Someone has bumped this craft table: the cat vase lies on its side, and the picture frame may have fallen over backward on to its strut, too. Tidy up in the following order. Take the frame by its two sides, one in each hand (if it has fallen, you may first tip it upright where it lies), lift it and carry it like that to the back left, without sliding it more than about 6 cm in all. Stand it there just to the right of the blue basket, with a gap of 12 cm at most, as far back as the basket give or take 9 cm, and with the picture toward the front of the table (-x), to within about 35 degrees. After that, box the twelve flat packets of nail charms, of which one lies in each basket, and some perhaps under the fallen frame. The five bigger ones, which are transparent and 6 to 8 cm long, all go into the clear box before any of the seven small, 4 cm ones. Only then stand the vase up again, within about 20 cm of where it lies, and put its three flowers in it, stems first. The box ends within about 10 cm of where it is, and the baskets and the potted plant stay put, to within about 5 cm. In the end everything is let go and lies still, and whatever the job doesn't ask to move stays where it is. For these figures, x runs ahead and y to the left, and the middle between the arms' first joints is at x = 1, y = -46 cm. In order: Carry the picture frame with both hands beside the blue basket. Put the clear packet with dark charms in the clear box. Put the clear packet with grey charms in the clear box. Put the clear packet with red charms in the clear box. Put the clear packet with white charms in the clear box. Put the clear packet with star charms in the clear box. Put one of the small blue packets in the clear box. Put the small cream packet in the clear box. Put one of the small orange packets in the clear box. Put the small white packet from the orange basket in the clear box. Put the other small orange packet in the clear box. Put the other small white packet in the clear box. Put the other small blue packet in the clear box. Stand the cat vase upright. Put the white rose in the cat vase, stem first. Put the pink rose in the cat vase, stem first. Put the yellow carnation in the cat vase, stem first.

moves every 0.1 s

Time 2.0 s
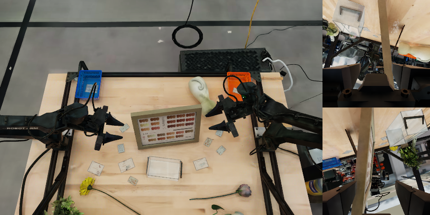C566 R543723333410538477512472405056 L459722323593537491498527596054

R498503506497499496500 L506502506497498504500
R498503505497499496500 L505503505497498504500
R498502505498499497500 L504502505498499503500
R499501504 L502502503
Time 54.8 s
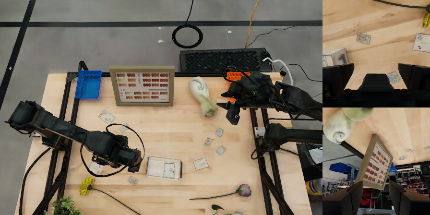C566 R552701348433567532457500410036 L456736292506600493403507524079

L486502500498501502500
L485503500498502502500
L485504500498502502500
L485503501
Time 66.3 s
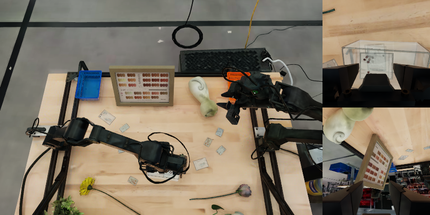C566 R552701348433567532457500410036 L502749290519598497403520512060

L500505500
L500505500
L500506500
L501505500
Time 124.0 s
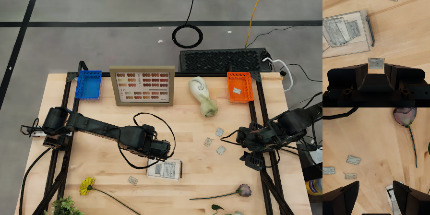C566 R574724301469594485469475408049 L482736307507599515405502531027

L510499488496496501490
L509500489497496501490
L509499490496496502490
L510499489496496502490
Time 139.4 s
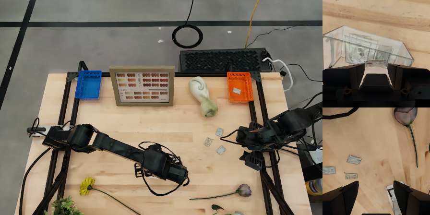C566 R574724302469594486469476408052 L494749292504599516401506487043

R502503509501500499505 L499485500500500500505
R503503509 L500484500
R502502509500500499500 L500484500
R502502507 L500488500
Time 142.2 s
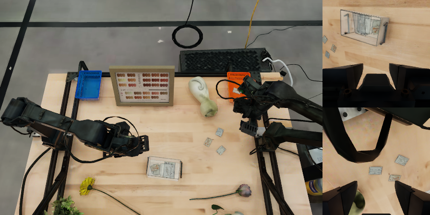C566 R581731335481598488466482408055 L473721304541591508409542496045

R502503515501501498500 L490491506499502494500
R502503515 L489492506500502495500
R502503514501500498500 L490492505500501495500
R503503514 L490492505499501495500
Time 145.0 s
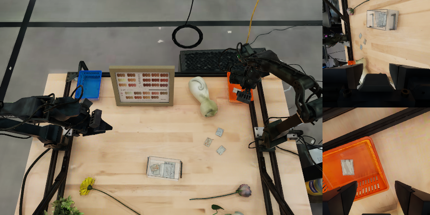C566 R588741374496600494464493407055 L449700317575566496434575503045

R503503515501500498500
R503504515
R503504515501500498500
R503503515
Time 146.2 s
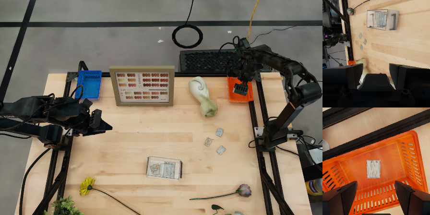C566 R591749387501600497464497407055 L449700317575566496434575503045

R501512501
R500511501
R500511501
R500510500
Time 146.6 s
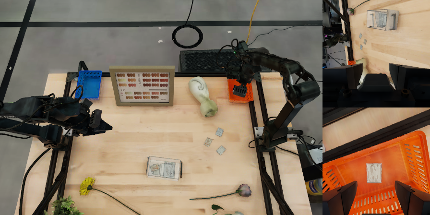C566 R591753388501600497463498407055 L449700317575566496434575503045

R500509499
R501505501
R501505500
R501505500
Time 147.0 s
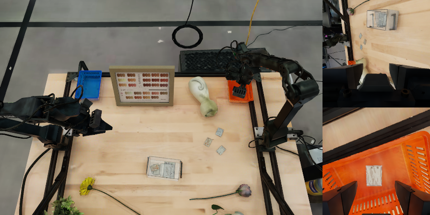C566 R591755388501600497463498407055 L449700317575566496434575503045

R500506500
R500505500
R500505500
R500506500
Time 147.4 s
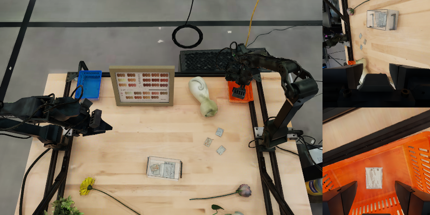C566 R591757388501600497463498407055 L449700317575566496434575503045

R500506499
R500505500
R500505500
R500506500
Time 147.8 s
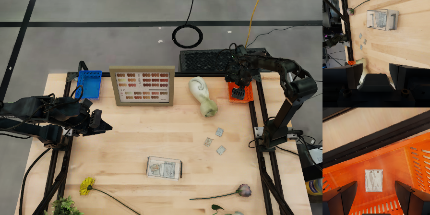C566 R591759387501600497463498407055 L449700317575566496434575503045

R500505500
R500505500
R500505500
R500503500
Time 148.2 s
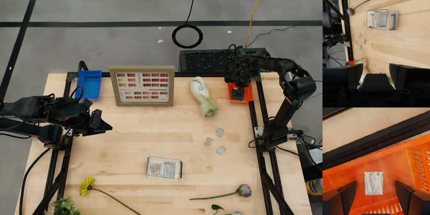C566 R591761388501600497463498407055 L449700317575566496434575503045

hold
hold
hold
R500501499499500500460
R500501500500500500460
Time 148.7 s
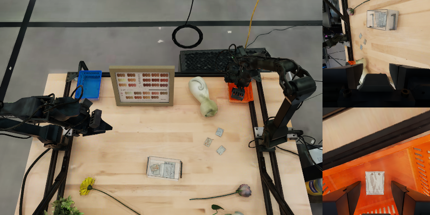C566 R591761388502600498463498407035 L449700317575566496434575503045

R500498500500500500460
R499499498499500501474
R500500499500500500474
R500500500500500500474
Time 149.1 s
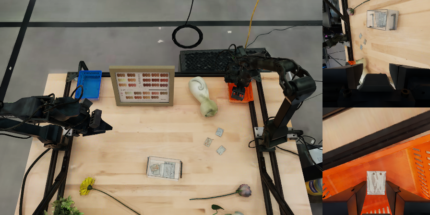C566 R591761388501600497463497407027 L449700317575566496434575503045

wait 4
R500484500
R500468500
R496457495500502500490
R491455491500504501490
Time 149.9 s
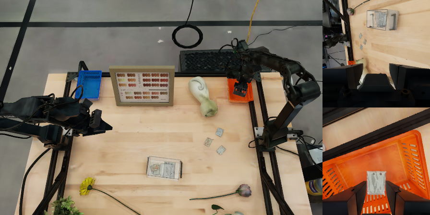C566 R590749387501600496462497407027 L449700317575566496434575503045

R482470483500507501490
R477487478499509501490
R474497475499510502490
R475497475499510502490
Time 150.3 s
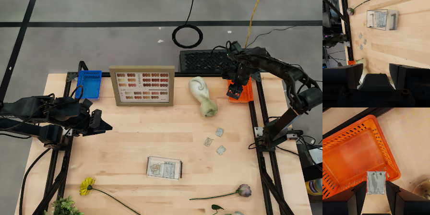C566 R582743380500600496453496412027 L449700317575566496434575503045

R475498474499510502490
R475498475499510501490
R475498475499510501490
R475498475499510502490
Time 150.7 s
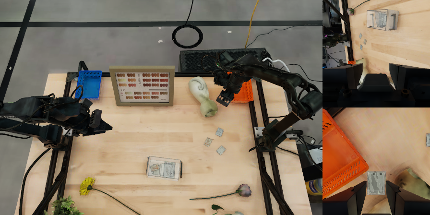C566 R571742368498600495440495420027 L449700317575566496434575503045

R475498474499510502490
R474498475499510502490
R475498475500510501490
R475498476500510501490
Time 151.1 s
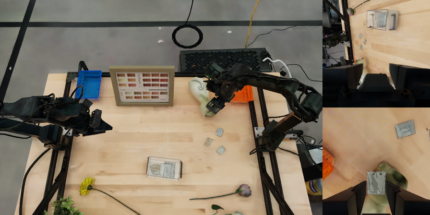C566 R561742358496600495430494429027 L449700317575566496434575503045

R475498475499509501490
R474497476499509502490
R474497475499510502490
R474498475499510502490
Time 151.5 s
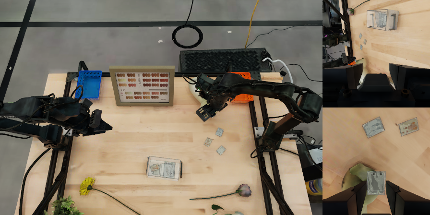C566 R551741349494600496421493439027 L449700317575566496434575503045

R475498475499510502490
R475498476499510502490
R475498475499510501490
R474497475499510501490
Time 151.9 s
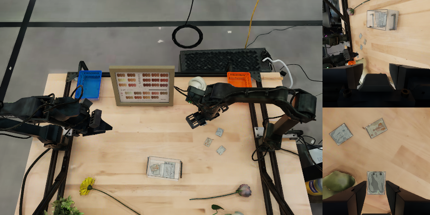C566 R541740339492600496414491451027 L449700317575566496434575503045

R474498476499510502490
R474498476499510502490
R474498476500510502490
R475498475500510501490
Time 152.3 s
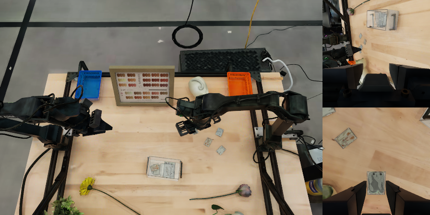C566 R530740329489599497408489463027 L449700317575566496434575503045

R475498475499510501490
R474497475499509502490
R474497476499509502490
R474497476499510502490
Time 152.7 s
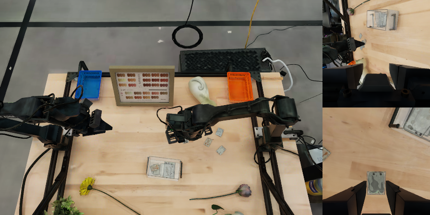C566 R520739319487599498404487475027 L449700317575566496434575503045

R474497475499510502490
R475498475500510502490
R474498476500510502490
R474497476499510502490
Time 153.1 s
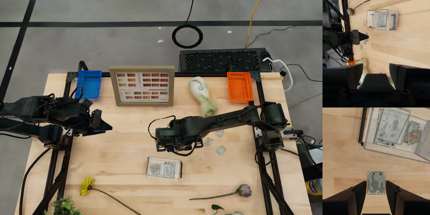C566 R511739310485599500402485487027 L449700317575566496434575503045

R475497476499510501490
R475498475499510501490
R474498475499509502490
R474497476499510502490
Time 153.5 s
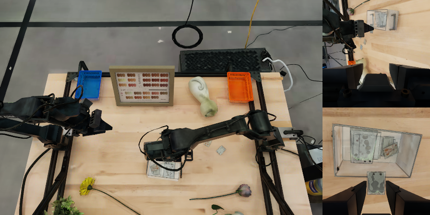C566 R499739299483599502401483502027 L449700317575566496434575503045

R477504477499509502490
R479512479500508501490
R487520487500505501490
R495521495
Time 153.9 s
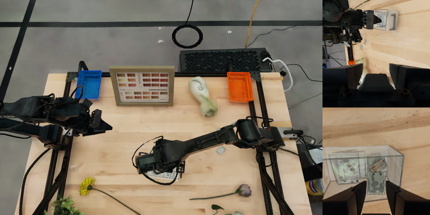C566 R493745293482598503402482512027 L449700317575566496434575503045

R499521500
R500513500
R500511500
R500510500
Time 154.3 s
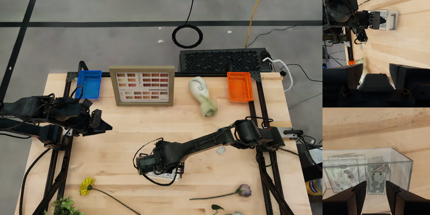C566 R493750293482598503402481512027 L449700317575566496434575503045

R500510500
R500508500
R501506500
R500505500
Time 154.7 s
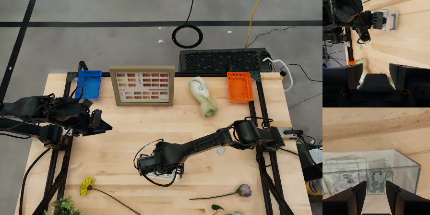C566 R493753293482598503402481512027 L449700317575566496434575503045

R500506500
R500505500
R500504500
R501504500
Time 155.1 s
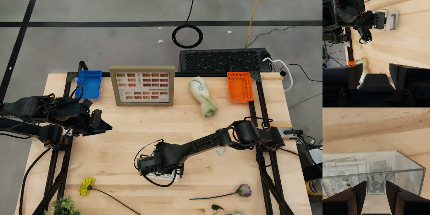C566 R493755293482598503402481512027 L449700317575566496434575503045

hold
hold
hold
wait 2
R500486500500500499520
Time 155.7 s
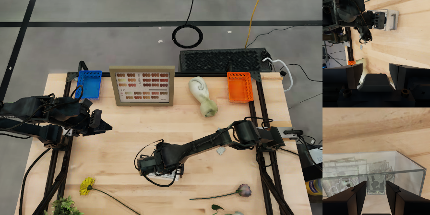C566 R493755293481598503403481512027 L449700317575566496434575503045

R500470500500500500520
R505458503499501500518
R510455506498502500500
R519470510497504499500
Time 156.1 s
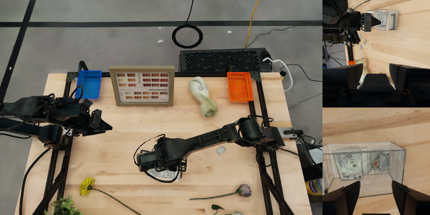C566 R496740294483599503402483514045 L449700317575566496434575503045

R526486514496505499500
R529497515495505499500
R529499516495505499500
R529498515496505499500
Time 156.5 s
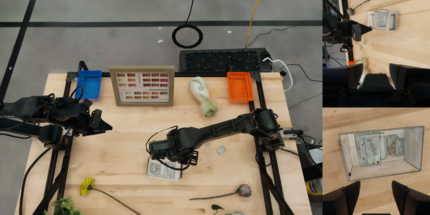C566 R507739300485599498403486522045 L449700317575566496434575503045

R530498515496505498500
R529498515496505499500
R529498515495505499500
R529499516495505499500
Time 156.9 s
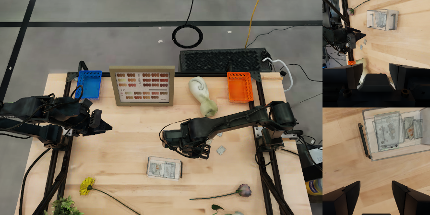C566 R519738307487599493405490530045 L449700317575566496434575503045

R529501516496505499500
R529504515495505499500
R529506515495506499500
R528509514495506499500
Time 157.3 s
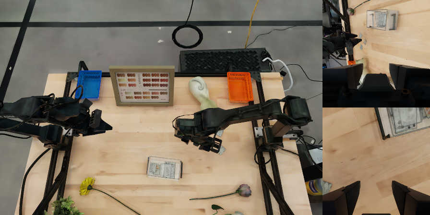C566 R530739312488599488407493537045 L449700317575566496434575503045

R527511513495505499500
R525515512495505498500
R523518513496505499500
R522521512496505499500
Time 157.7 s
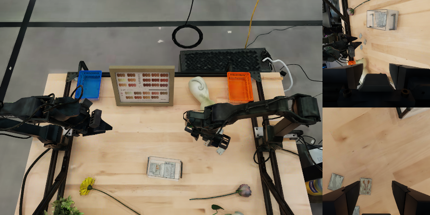C566 R542746318490598483411499545045 L449700317575566496434575503045

R520521511496505499500
R512512506497503499500
R509511505498502500500
R509513505498502500500
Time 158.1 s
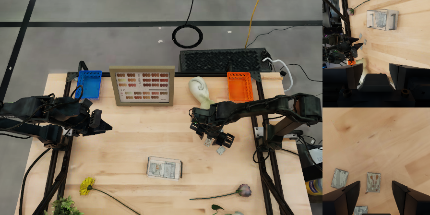C566 R547753321490597479413502549045 L449700317575566496434575503045

R510515506498503500500
R507509503
R503508502
R500508501
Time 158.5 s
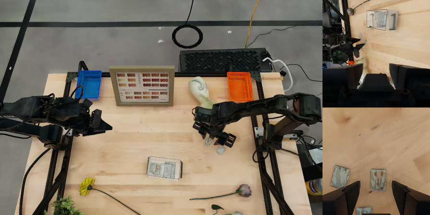C566 R550757322490597478414503551045 L449700317575566496434575503045

R500508501499500500500
R500506500
R500505500
R499504500
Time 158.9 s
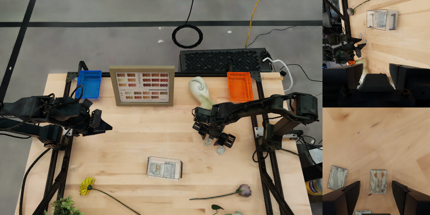C566 R550760322490597477414504551045 L449700317575566496434575503045

R500504500
R500505501
R500504500
R500502501
